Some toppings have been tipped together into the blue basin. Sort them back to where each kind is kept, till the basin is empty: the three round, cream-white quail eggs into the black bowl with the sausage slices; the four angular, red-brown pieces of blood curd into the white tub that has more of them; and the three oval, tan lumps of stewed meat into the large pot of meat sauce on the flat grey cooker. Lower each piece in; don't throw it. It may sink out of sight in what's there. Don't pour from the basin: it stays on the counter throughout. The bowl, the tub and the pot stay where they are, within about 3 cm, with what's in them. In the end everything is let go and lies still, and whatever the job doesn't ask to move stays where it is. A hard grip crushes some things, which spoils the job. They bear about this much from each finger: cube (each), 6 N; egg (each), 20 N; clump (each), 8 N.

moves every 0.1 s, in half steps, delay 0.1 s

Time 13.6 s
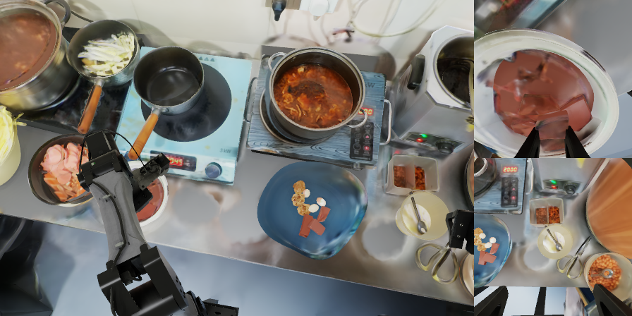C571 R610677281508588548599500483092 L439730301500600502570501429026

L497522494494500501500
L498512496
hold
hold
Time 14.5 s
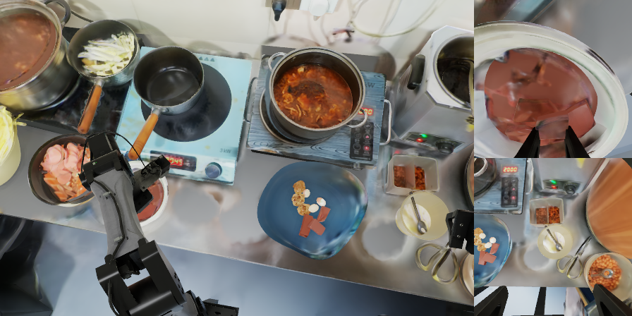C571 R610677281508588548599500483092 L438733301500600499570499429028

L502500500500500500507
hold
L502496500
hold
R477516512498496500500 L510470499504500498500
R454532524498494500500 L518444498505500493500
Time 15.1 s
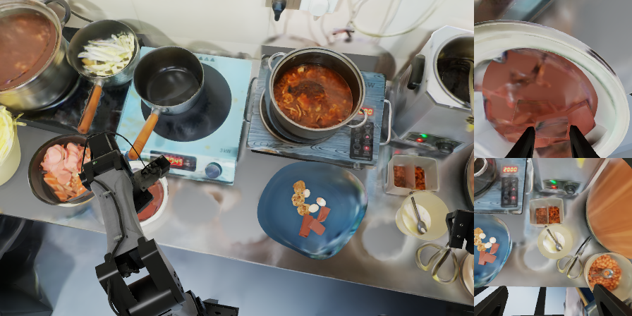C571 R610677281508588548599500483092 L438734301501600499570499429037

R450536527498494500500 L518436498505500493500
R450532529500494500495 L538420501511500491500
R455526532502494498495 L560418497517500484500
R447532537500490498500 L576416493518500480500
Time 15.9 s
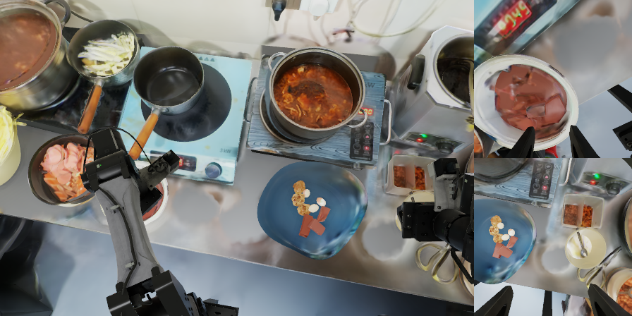C571 R590690289498591542600502501082 L449719300507599507569500428037

R442548547496490498493 L592418498522496474500
R442548547496490498500 L592418498522496474500
R440550546496490496493 L592416498520496474500
R440552546494490497494 L592418496520496472500
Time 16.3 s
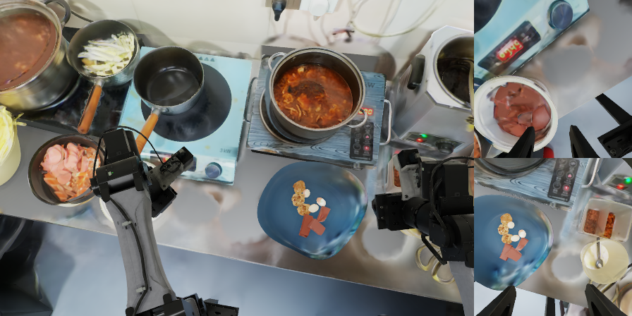C571 R579697295494592538599502511074 L459710300515598516569501428037

R440552544494488497500 L592418496520496472500
R440552544494488497493 L588420494514496479500
R438550544496488496493 L586420492511496483500
R438546544498488496500 L582424493507496485500
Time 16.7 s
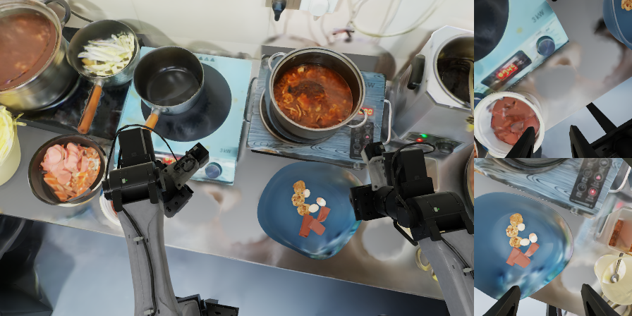C571 R569706300491594532598503520065 L470701300521595522569502427037

R436544546498486498493 L559442489505494488500
R436542550498486498494 L537460489505494488500
R434538552500486498500 L521472488503494490500
R432538550502484498495 L517474490505496491500
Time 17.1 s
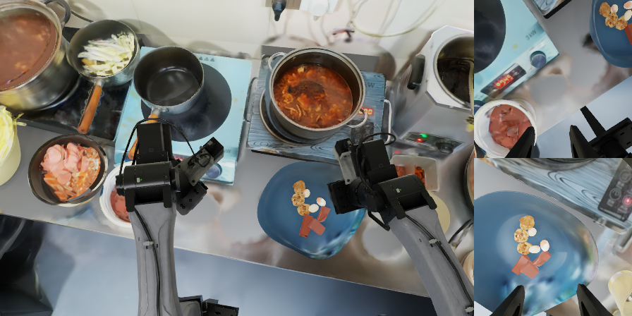C571 R559716305490596525596503528057 L477696301523595522569500428037

R434540546500484498495 L517474492505498491500
R441540541500486498500 L518472494507498491500
R455530536502488500500 L518474494507500491500
R462526529502492500500 L514480497505500493500
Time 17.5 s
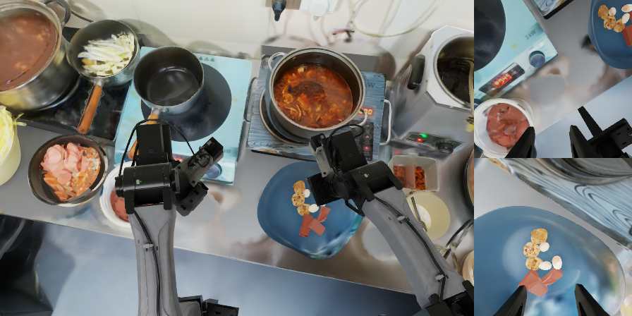C571 R550724310489597522594503535053 L477695300524594523571500429037

R466520527504494500500 L510490499
R466520525504496502500 L504500502
R470520521
R476516520 L500504502
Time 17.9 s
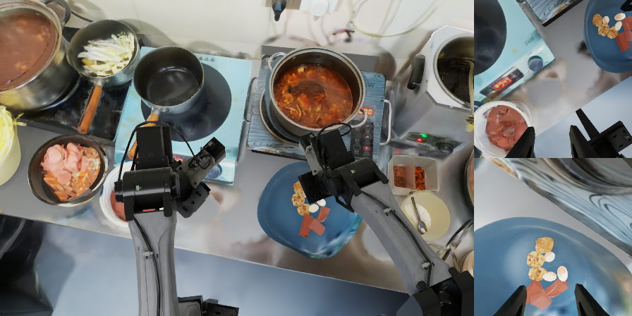C571 R546728312489597522593502537053 L479692299526593525571499429037

R478516518 L498504502
R477518516 L498504502
R477516516 L498504502
R477516516 L498504502
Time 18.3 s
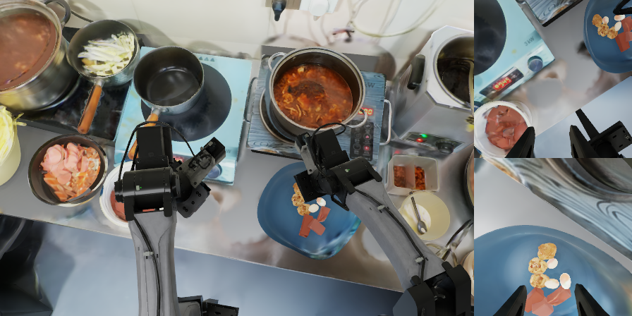C571 R544730314488597522592502538053 L479692299526593525571499429037

R481512514 L498504502
R485506513 L498504502
R487502511
R489502511
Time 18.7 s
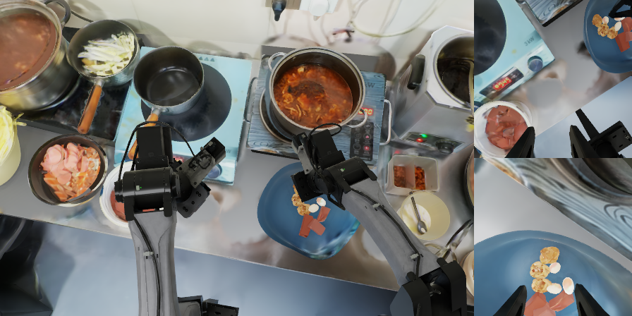C571 R543732314488597522592503538053 L479692299526593525571499429037

R489502511
R489502509
R493502507
R496500504
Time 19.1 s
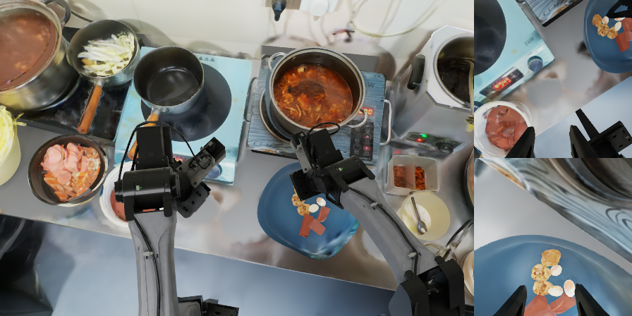C571 R542732315488597522592503538053 L479692299526593525571499429037

R500500504
hold
hold
hold
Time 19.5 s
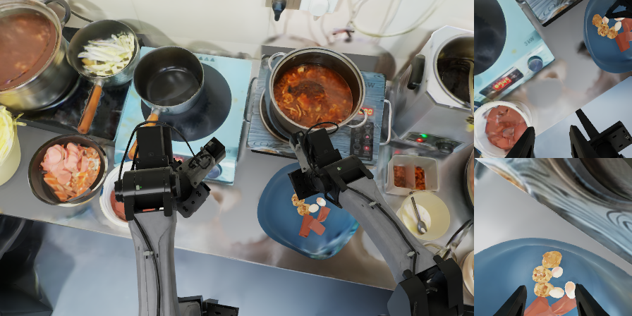C571 R541732316488597523593503538053 L479693299526593525571499429037

hold
hold
R498526502500502498495
R495554507500504498495
R493576507500504498495
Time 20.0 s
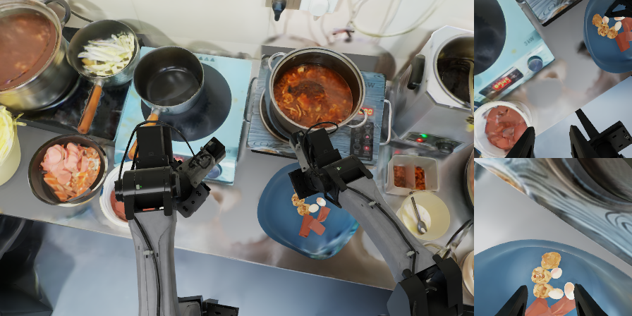C571 R541733317488596524593502537050 L479693299526593525571499429037

R496592500
R502586496
R502574498
R502556498
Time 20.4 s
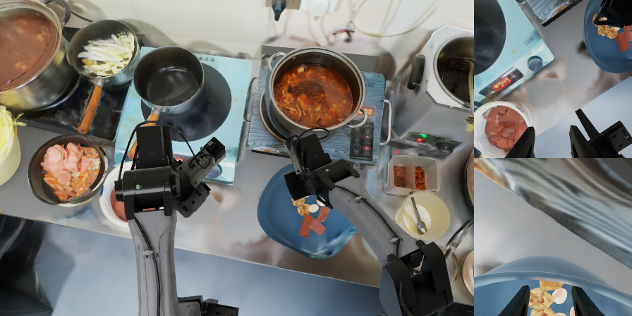C571 R540744318490597523593501536046 L479693299526593525571499429037

R502548498
R503536494498502500495
R505528490498502500495
R507522485496502498495
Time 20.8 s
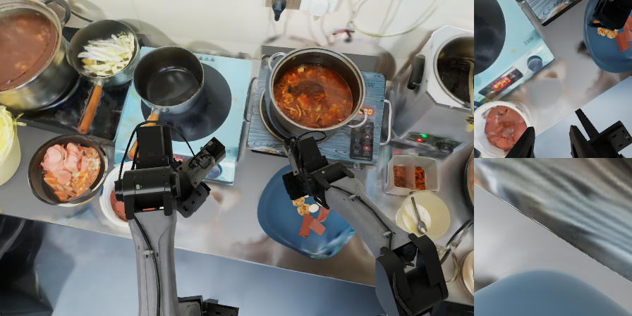C571 R539749319489596525593502536043 L479693299526593525571499429037

R509520483496502498495
R509518483494500499495
R508518481494500499495
R507514483496500498495
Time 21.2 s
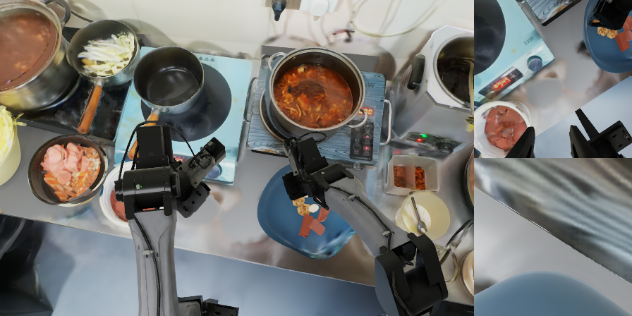C571 R540750319489596525594502535037 L479693299526593525571499429037

R505508490496500498495
R502502496498500500495
R502500496498500500495
R502500496
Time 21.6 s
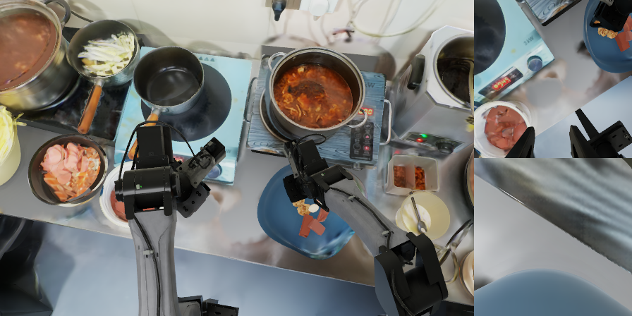C571 R540751318489596524594502535031 L479693299526593525571499429037

R502500496
R502500496
R502500496
R503480494
R503462492
R503430492
R503396492
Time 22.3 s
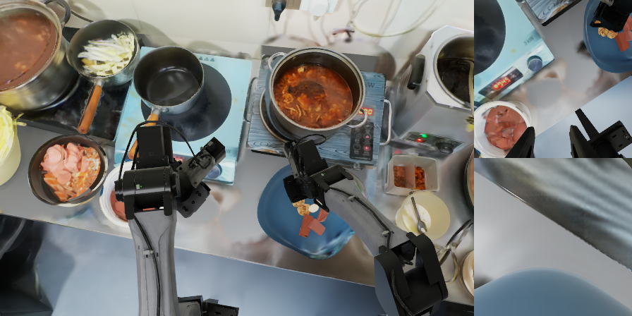C571 R540751317490597523594501535030 L479693299526593525571499429037

R500364498
R498342502508500503500
R498372502508500503500
R500416496
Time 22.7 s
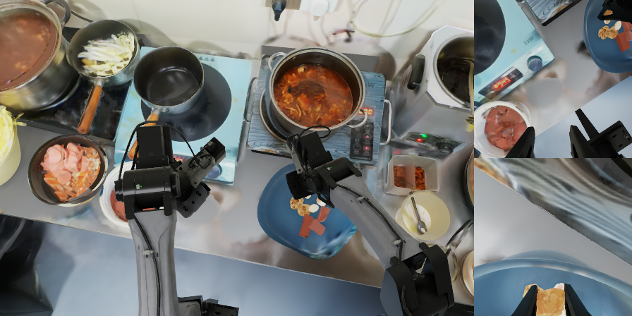C571 R541738317490597522594502535030 L479693299526593525571499429037

R503454492
R501466494
R498464502506500501500
R497462506508500503500
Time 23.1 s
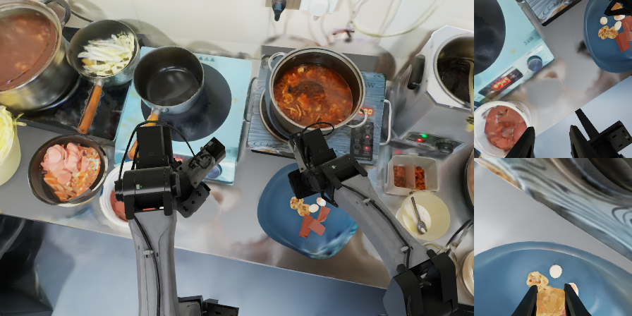C571 R541734315491597520594501535029 L479693299526593525571499429037

R495462509508500503500
R495466509508500503500
R495474509506500503500
R496490502
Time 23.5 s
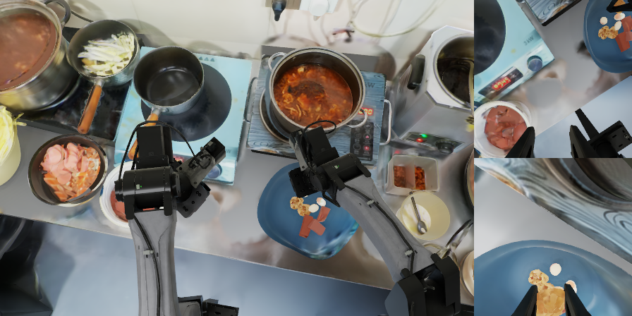C571 R541730316490597523594502535029 L479693299526593525571499429037

hold
R500506498
R500506500
R500504500
R500504500
R500504500
R500504500
R500504500
R500504500
R500504500
R503470506504500502500
R507436513506502501500
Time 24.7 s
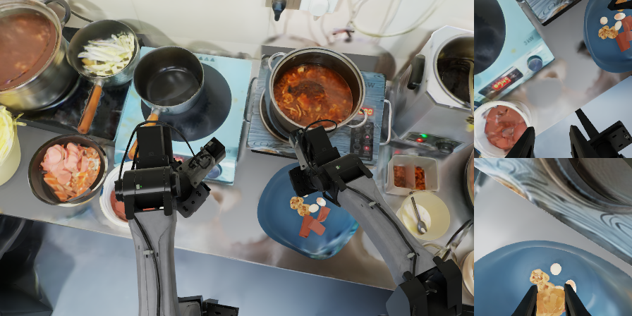C571 R541729316489596524594502535029 L479693299526593525571499429037

R517404537516504505500
R529386556523506508500
R546394568525506508500
R561400579525508508500
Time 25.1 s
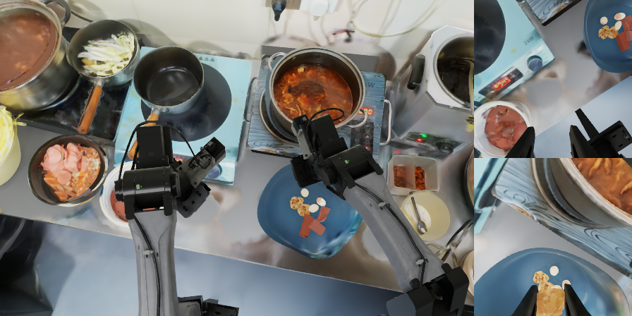C571 R541716322486594532594502534029 L479693299526593525571499429037

R558422583523504506500
R543448580516500505500
R531482576510498503500
R521510580506498501500
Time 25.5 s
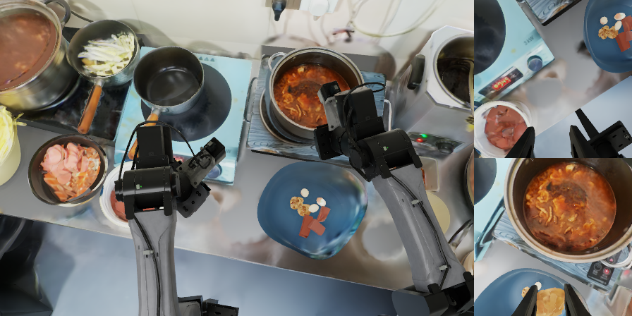C571 R549697335485586548596501528029 L479693299526593525571499429037

R516518585508498503500
R512514591510500505500
R504524594512500505500
R497534597514500505500
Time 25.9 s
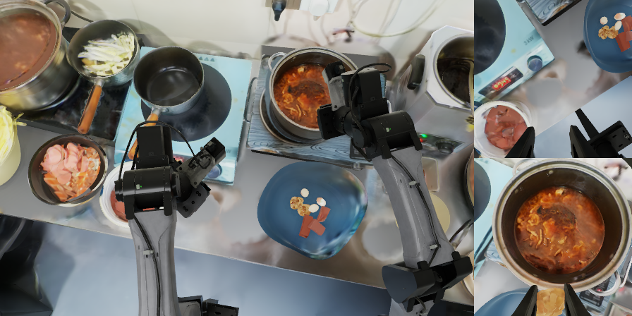C571 R551696347484583554596501527029 L479693299526593525571499429037

R492546593514500505500
R489556599519500506500
R485556604525502508500
R485552606527502508500
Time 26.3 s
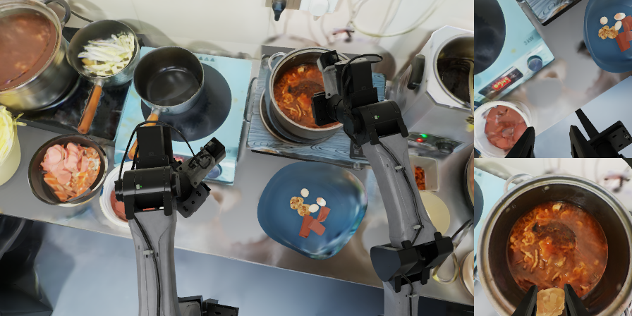C571 R549702358483580557596501526029 L479693299526593525571499429037

R487560602527504508500
R488572591523504506500
R491568581519504506500
R492562571517504507500
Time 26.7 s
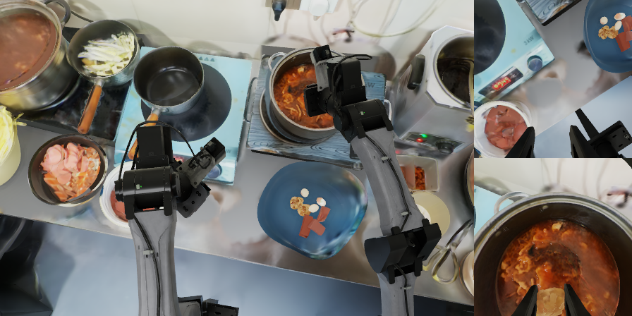C571 R546709368482574564597501526029 L479693299526593525571499429037

R497548556514504505500
R498542548512502503500
R500542542510502503500
R500550540506502501500
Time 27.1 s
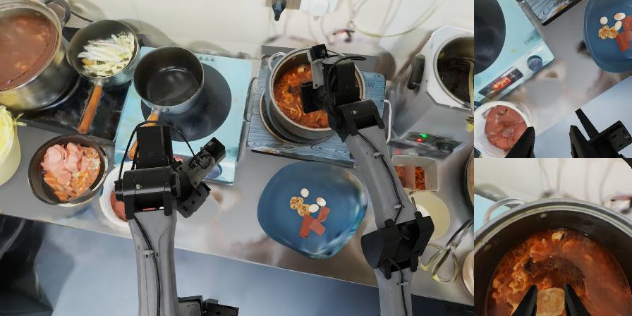C571 R545713373481571568597502525029 L479693299526593525571499429038

R501556536
R501554534
R501538536506502501500
R501526538510502503500
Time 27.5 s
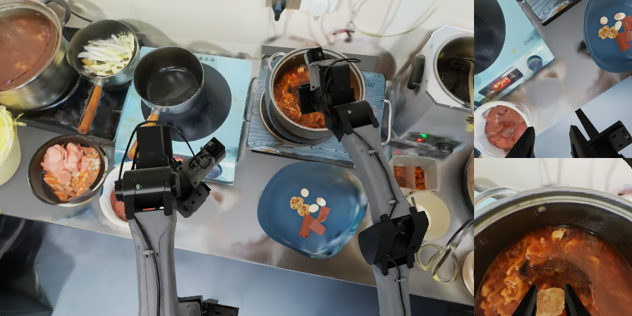C571 R545719374482573566597502525029 L479693299526593525571499429038

R501522538510502503500
R501520534510502503500
R503520532508502503500
R503518530508502503500
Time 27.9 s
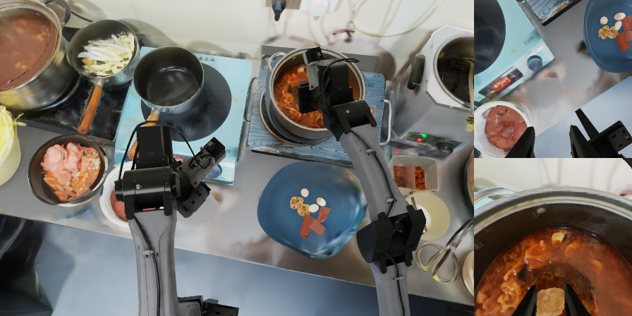C571 R545720375481572567597502525029 L479693299526593525571499429038

R503518528508502501500
R503518528508502501500
R505518528508502501500
R504516524506502501500
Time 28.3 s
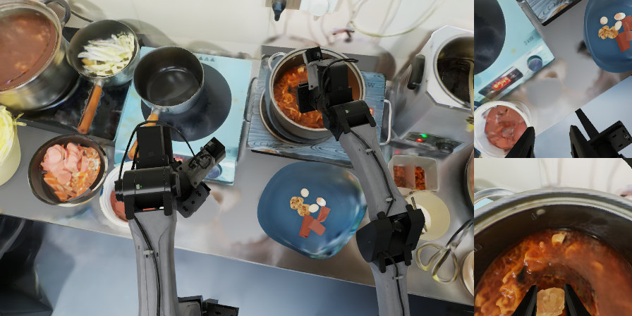C571 R544721376481572567597502525029 L479693299526593525571499429038

R506506518506502501500
R505494512506502501500
R507488509
R508492503
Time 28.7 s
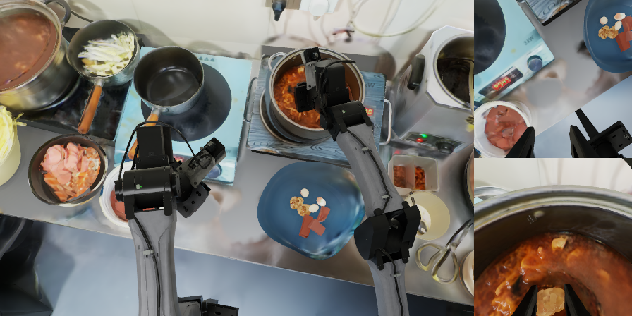C571 R544723379481570569597502525029 L479693299526593525571499429038

R508496499
R504498498
R502498496
R500498496
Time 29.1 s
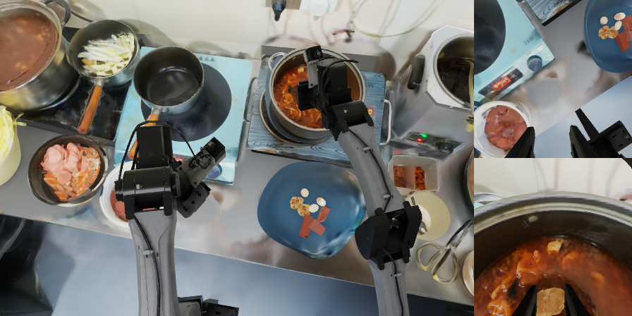C571 R545723379481569570597502524029 L479693299526593525571499429038

R500498496
R500500496
R500498496
R500498496
R500498496
R500498496
R500500496
R500500496498500500512
R500500496498500500512
R500500496498500500508
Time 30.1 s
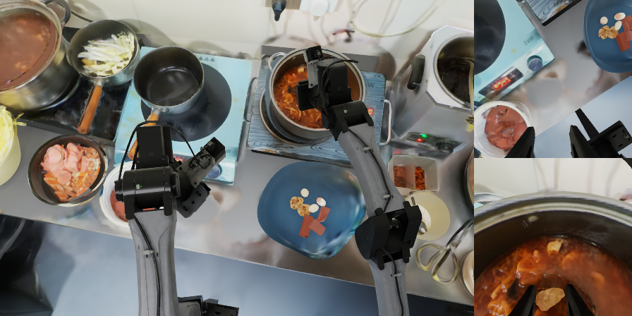C571 R545723379481569570597502524037 L479693299526593525571499429038

hold
hold
hold
R503472484
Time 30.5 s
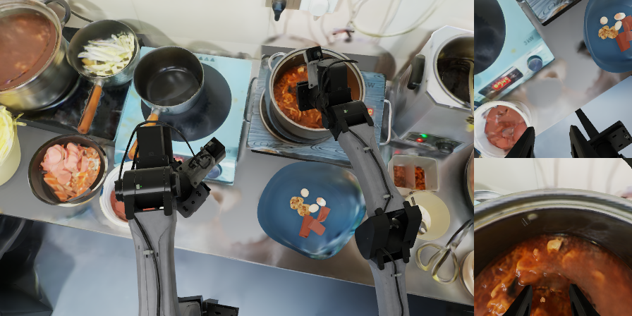C571 R545723379481570569597502524041 L479693299526593525571499429038

R507444469
R509436463500498500500
R510416453502498500500
R513414445502498500500
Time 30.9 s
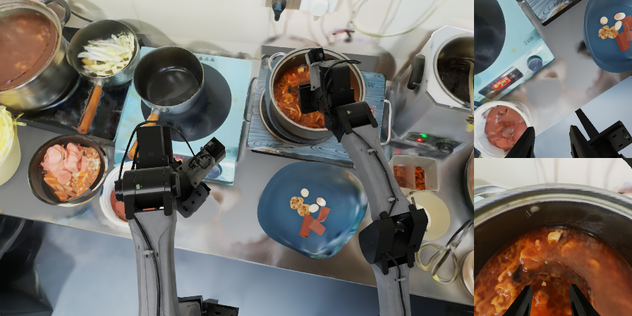C571 R546719375482571568597502524041 L479693299526593525571499429038

R516426434496500498500
R520442428 L524510502
R521454422494500499500 L547520506502498500500
R523464416494500499500 L565528510
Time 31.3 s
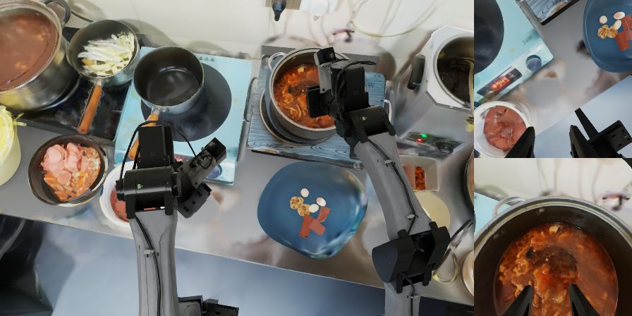C571 R548707365482572567597502524041 L481694299526594523570497429038

R527464421496500498500 L572524520508490499500
R531466423 L573516528514484499500
R535470423498500498500 L575516529516480499500
R527480447 L551502530518482498500
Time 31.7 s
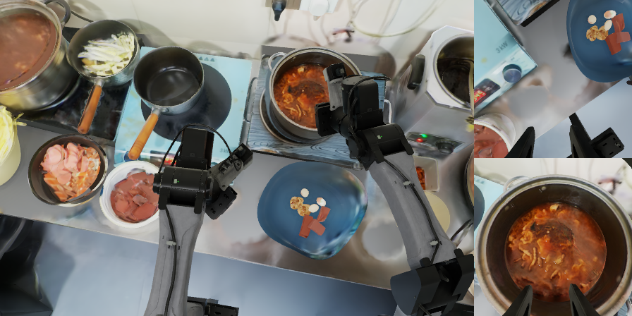C571 R552702351482575564597502524041 L493702298526595517569495427038

R532482451 L551500532518480496500
R537488446498498498500 L559504533518480496500
R546490432 L577514531516482497500
R534484453 L559508529514484495500
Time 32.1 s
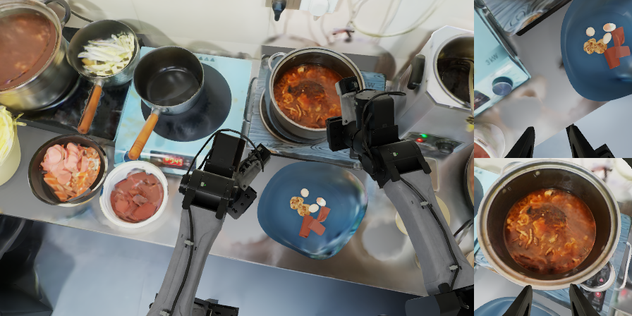C571 R558700342484576563598502522041 L503706300524595521572497431038

R534484449500494500500 L557510535514482495500
R535490447498492500500 L564518536512482495500
R544500434494492499500 L581528535512484497500
R532500449496492498500 L563520532510486495500
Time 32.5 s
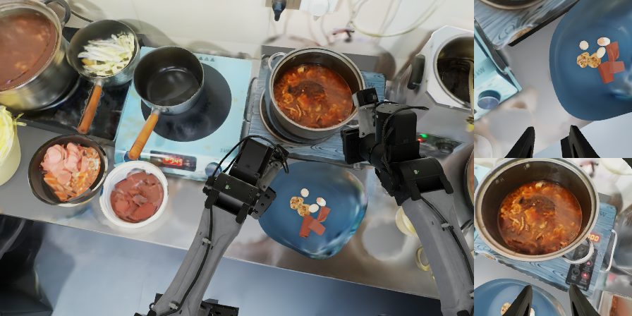C571 R565697334486576563598501520041 L513710301524594523574498433038

R531496447496490500500 L561520535512484495500
R533502443494490501500 L566520536514482495500
R546506430492490501500 L583528533512484495500
R531504445494490501500 L567522530512486495500
